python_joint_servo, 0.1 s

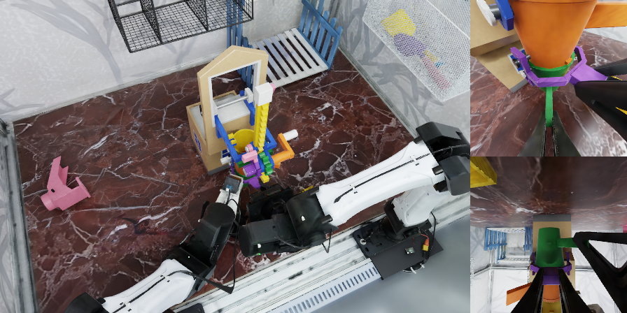R joints 81 97 63 -42 60 -108, 192 -4 141, 87 -1 -48, 0 100 -1, 21. L joints -57 67 16 22 -11 -6, 203 46 91, 63 -62 -47, -71 -71 -1, 9. Camera -105 181 857, 47 -21 -86, -40 -92 0
right.servo_j([1.422, 1.686, 1.096, -0.739, 1.045, -1.878])
right.gripper.move(0.021)
left.servo_j([-0.995, 1.164, 0.274, 0.382, -0.197, -0.106])
left.gripper.move(0.009)

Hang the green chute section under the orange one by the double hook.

right.servo_j([1.427, 1.692, 1.077, -0.698, 1.066, -1.880])
right.gripper.move(0.000)
left.servo_j([-0.981, 1.184, 0.238, 0.437, -0.175, -0.100])
left.gripper.move(0.000)
